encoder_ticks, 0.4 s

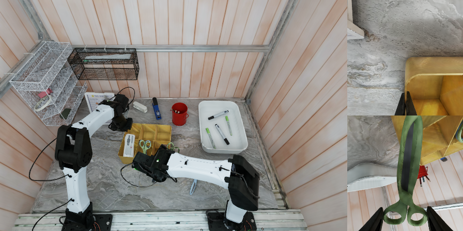R joints 68 97 77 -62 55 -78, 248 -54 180, 78 -23 -58, 46 83 30, 60. L joints -14 120 99 -57 -1 -9, 439 199 73, 19 -3 -98, -9 -100 1, 3. Camera -124 -59 878, 64 -1 -77, -1 -100 0
2827,3155,2921,1344,2676,1162,60,1891,3419,3177,1395,2039,1943,3

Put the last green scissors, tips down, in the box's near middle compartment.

2853,3280,3053,1421,2825,1096,46,1887,3419,3170,1388,2032,1948,0
